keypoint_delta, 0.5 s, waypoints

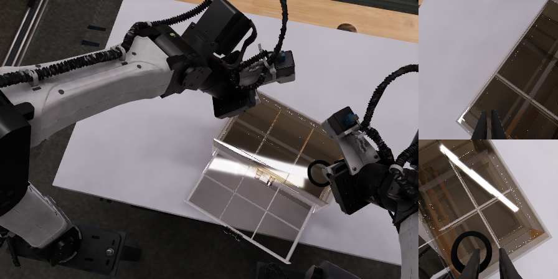R 213 589 155, -25 87 43, 88 2 47, 23. L 82 591 289, 60 79 7, 11 1 -99, 6. Camera 709, 0 94 34, 100 0 0

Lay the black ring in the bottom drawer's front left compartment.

R501500500518500511478500489 L497505498492505489491507498
